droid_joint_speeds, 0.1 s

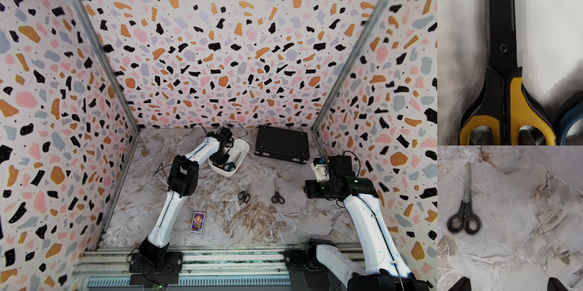R joints -7 57 57 -66 -3 -7, 217 -326 186, 42 -1 -91, -1 -100 0, 60. L joints -30 147 130 -64 -4 3, 469 53 28, 19 -3 -98, -52 -85 -8, 20. Camera -134 66 880, 65 -1 -76, -1 -100 0

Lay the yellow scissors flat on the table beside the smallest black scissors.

[0.00, 0.00, 0.00, 0.00, 0.00, 0.00, 0.34, -0.05, -0.14, 0.16, -0.22, 0.00, -0.05, 1.00]
